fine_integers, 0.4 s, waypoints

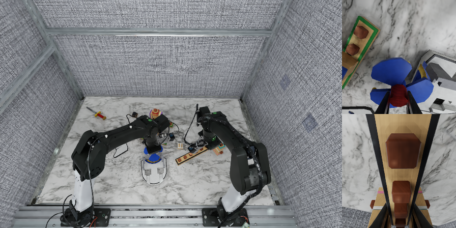R 307 -263 96, 9 -18 -98, 88 47 0, 31. L 296 25 65, 7 -2 -100, -93 -36 -6, 24. Camera -128 -60 869, 64 -1 -77, 0 -100 1
30690,-26272,9625,15283,25428,-1601,3100,29631,2460,6529,-25653,17651,-1054,2373

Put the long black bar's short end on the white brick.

30685,-26277,9722,15308,25477,-1632,0,29232,2861,5729,-25323,18038,-607,0
